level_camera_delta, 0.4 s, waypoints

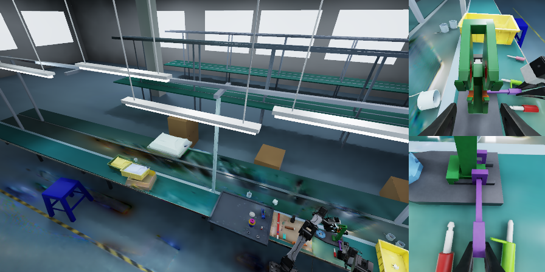R 1168 1727 830, 30 70 65, 92 -3 -39, 14. L 1151 1603 976, 82 46 -35, -39 0 -92, 58. Camera 1754, 0 54 84, 100 0 0

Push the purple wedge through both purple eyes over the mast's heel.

R503497507501501499494 L500500500500500500501
